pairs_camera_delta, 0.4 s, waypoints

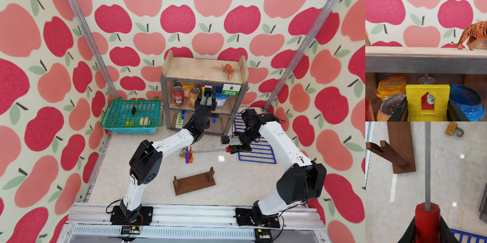R 249 145 764, -41 61 68, -13 -78 62, 27. L 120 -148 752, 14 -89 43, 99 12 -9, 46. Camera 867, 0 -62 -78

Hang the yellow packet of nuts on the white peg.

R: rotation rx=-0.1 ry=-0.1 rz=+0.0 grip=-27 | L: position x=+0 y=-10 z=-2 rotation rx=-0.1 ry=-0.1 rz=+0.1 grip=-44
